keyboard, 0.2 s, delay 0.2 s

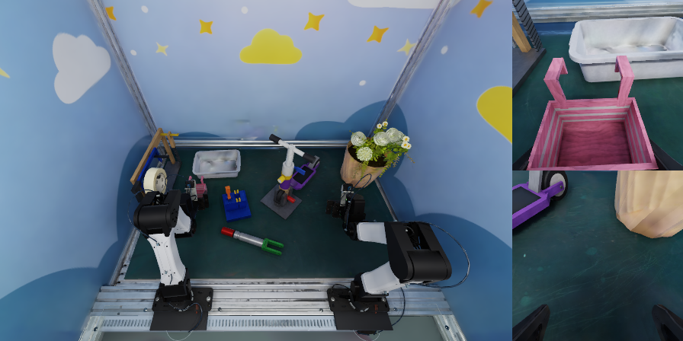R 383 813 508, 15 56 81, 99 -7 -13, 93. L -279 838 576, -4 35 93, 100 0 4, 82. Camera 870, 0 76 65, 100 0 0

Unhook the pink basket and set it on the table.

L> x6
